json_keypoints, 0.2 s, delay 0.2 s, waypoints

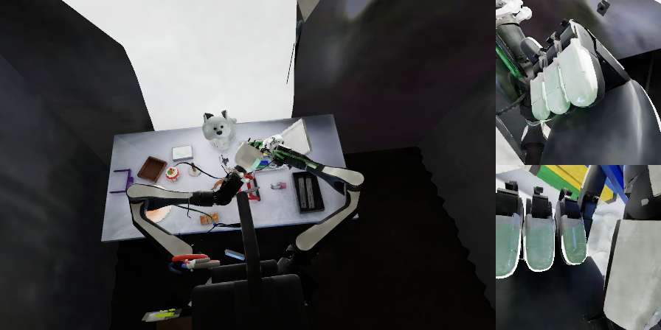R 459 -158 111, -25 38 -89, -96 2 28, 20, tips 30 89 68, 35 45 74, 15 70 -3, 30 67 -19, 44 66 -31. L 390 -82 304, 54 -39 -74, 57 -48 67, 46, tips 6 -109 87, 5 -38 90, 16 -80 19, 36 -79 13, 54 -79 7. Camera -182 -5 1281, 48 -3 -88, -9 -100 -1
{"right": {"points": [489.1, -203.6, 217.4, 478.6, -158.2, 105.1, 440.3, -157.3, 116.1], "thumb": [30.0, 89.1, 67.7], "index": [35.0, 45.4, 74.1], "middle": [14.7, 69.7, -3.3], "ring": [29.8, 66.9, -18.7], "little": [44.0, 66.2, -31.4]}, "left": {"points": [324.8, -35.1, 393.7, 408.8, -97.3, 326.4, 371.3, -66.1, 282.6], "thumb": [6.3, -109.4, 86.9], "index": [5.2, -38.5, 90.5], "middle": [16.0, -79.5, 19.4], "ring": [36.0, -78.9, 13.2], "little": [54.0, -79.5, 7.3]}}

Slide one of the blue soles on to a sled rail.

{"right": {"points": [447.8, -243.7, 266.5, 405.0, -171.5, 180.3, 388.7, -170.0, 191.9]}, "left": {"points": [323.3, -36.3, 390.1, 406.7, -98.2, 322.2, 370.9, -68.2, 280.0], "thumb": [6.2, -110.0, 86.9], "index": [5.2, -38.0, 90.6]}}
